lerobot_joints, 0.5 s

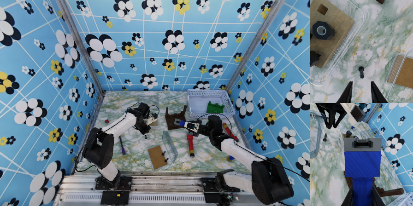R joints 14 71 31 12 -40 -54, 305 -120 167, 52 78 -35, 79 -28 54, 26. L joints -26 94 68 -51 10 23, 297 131 97, 13 -24 -96, -78 -63 5, 25. Camera -124 65 896, 64 1 -77, 1 -100 0
{"right_j1.pos": 13.9, "right_j2.pos": 71.1, "right_j3.pos": 30.6, "right_j4.pos": 12.4, "right_j5.pos": -39.5, "right_j6.pos": -53.7, "right_grip.pos": 27, "left_j1.pos": -26.4, "left_j2.pos": 94.4, "left_j3.pos": 68.1, "left_j4.pos": -50.5, "left_j5.pos": 9.9, "left_j6.pos": 23.5, "left_grip.pos": 27}

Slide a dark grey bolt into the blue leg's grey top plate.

{"right_j1.pos": 13.9, "right_j2.pos": 71.1, "right_j3.pos": 30.6, "right_j4.pos": 12.4, "right_j5.pos": -39.5, "right_j6.pos": -53.7, "right_grip.pos": 0, "left_j1.pos": -30.1, "left_j2.pos": 102.8, "left_j3.pos": 75.9, "left_j4.pos": -61.4, "left_j5.pos": 1.7, "left_j6.pos": 24.4, "left_grip.pos": 27}
